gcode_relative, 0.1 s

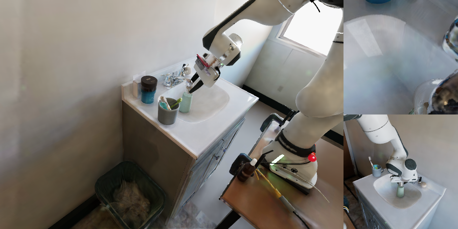R 531 -19 23, 30 44 -85, 80 -60 -3, 44. Camera 117 742 579, 41 -63 -66, -75 -65 15

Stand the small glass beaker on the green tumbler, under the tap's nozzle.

G91 G1 X0.5 Y2.0 Z-0.9 A2.0 B-1.5 C0.1 S37.5
